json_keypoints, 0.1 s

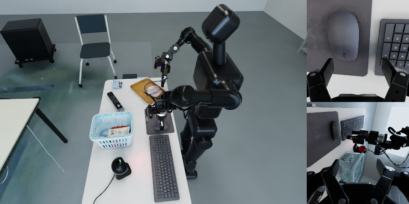R 291 -167 245, 20 91 -37, -8 39 92, 81. L 329 88 87, 3 -12 -99, -6 99 -12, 77. Camera 409 851 1079, -3 -71 -71, -100 5 0
{"right": {"points": [267.2, -276.1, 289.1, 295.1, -187.0, 198.4, 286.6, -147.4, 290.9]}, "left": {"points": [325.9, 102.5, 206.6, 326.5, 136.2, 81.6, 332.5, 40.1, 93.3]}}

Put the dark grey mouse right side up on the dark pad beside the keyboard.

{"right": {"points": [267.2, -276.1, 289.3, 295.1, -187.1, 198.2, 286.6, -147.3, 291.0]}, "left": {"points": [323.9, 137.1, 236.8, 325.3, 171.2, 111.7, 331.9, 74.3, 123.7]}}
